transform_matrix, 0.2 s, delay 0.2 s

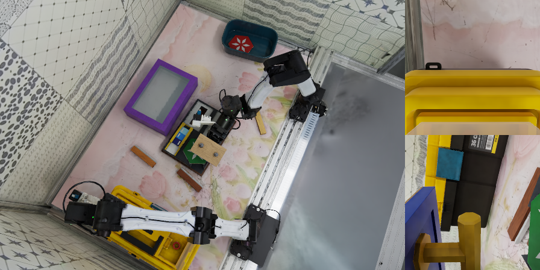R 274 100 108, 10 99 -12, 19 -14 -97, 11. L 460 459 220, 34 -1 -94, -3 -100 0, 44. Camera 158 376 1189, 14 -28 -95, -89 -45 0
right matrix: 0.976 0.192 0.105 0.274 -0.078 -0.141 0.987 0.100 0.205 -0.971 -0.122 0.108; gripper: 0.011
left matrix: 0.941 -0.033 0.337 0.460 -0.032 -0.999 -0.007 0.459 0.337 -0.004 -0.941 0.220; gripper: 0.044

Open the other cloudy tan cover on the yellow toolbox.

right gripper: 0.000
left matrix: 0.957 -0.019 0.291 0.435 -0.019 -1.000 0.000 0.461 0.291 -0.005 -0.957 0.224
